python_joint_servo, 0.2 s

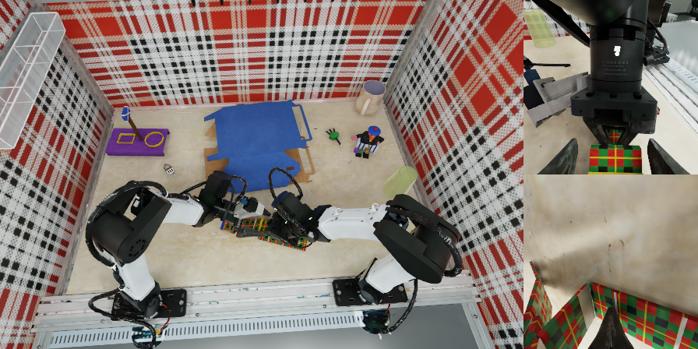R joints 49 89 33 -3 -12 75, 187 -41 17, 17 50 -85, -34 -78 -53, 0. L joints -36 106 40 20 64 43, 195 -22 77, -28 -90 -32, -96 30 0, 65. Camera -111 3 874, 51 -3 -86, -6 -100 0
right.servo_j([0.852, 1.562, 0.575, -0.056, -0.203, 1.305])
right.gripper.move(0.000)
left.servo_j([-0.624, 1.852, 0.702, 0.348, 1.117, 0.745])
left.gripper.move(0.065)

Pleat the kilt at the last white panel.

right.servo_j([0.862, 1.582, 0.560, -0.052, -0.185, 1.306])
left.servo_j([-0.616, 1.866, 0.692, 0.347, 1.136, 0.758])
left.gripper.move(0.066)
